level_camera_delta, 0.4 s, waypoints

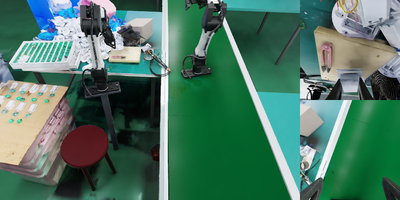R 288 556 1281, -15 88 46, 96 1 28, 94. L -232 770 1159, 34 94 5, -24 4 97, 25. Camera 867, 1 75 66, 100 -2 0

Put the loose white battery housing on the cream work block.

R500500500 L514518525503506503475
